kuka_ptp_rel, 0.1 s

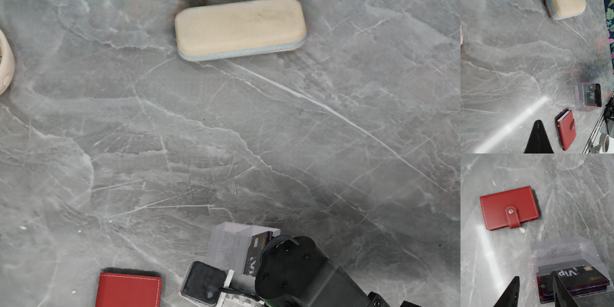R joints 49 83 49 -20 -8 -16, 226 -15 99, 27 53 -80, 91 -41 4, 37. L joints 12 118 95 -63 47 25, 423 271 125, 20 -70 -69, -34 -70 62, 0. Camera 156 1 752, 34 -2 -94, -6 -100 0

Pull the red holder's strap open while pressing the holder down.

R: PTP_REL {A1 0.82, A2 1.74, A3 1.54, A4 -0.55, A5 -0.46, A6 -0.72}
R: GRIP(36.0)
L: PTP_REL {A1 -0.08, A2 2.11, A3 2.63, A4 -2.62, A5 0.40, A6 1.42}
